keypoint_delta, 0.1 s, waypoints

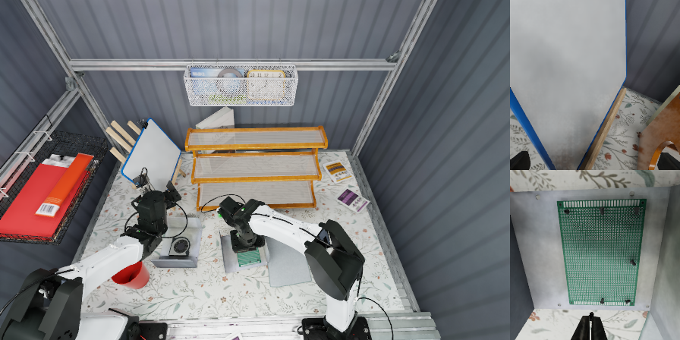R -19 807 320, -5 100 3, 98 4 20, 3. L -329 689 477, -31 28 91, 90 -21 38, 92. Camera 880, 1 77 64, 100 -1 0

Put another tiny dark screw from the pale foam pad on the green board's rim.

R481537506495499517486499515 L500500500
